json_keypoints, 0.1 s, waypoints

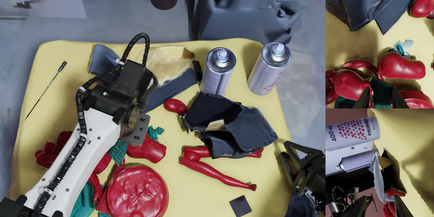R 360 -273 59, 76 58 -29, -34 -1 -94, 40. L 384 101 108, 17 2 -98, -25 -97 -7, 32. Camera 107 8 953, 36 1 -93, 3 -100 0
{"right": {"points": [268.5, -342.5, 93.7, 370.5, -272.7, 87.9, 349.9, -273.5, 31.0]}, "left": {"points": [362.7, 98.8, 226.2, 377.1, 76.6, 106.4, 390.0, 126.4, 109.8]}}

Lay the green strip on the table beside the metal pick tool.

{"right": {"points": [269.7, -343.4, 94.3, 371.3, -273.1, 88.0, 350.5, -273.9, 31.5]}, "left": {"points": [439.2, 221.6, 231.9, 479.6, 204.9, 118.5, 477.8, 243.0, 118.7]}}
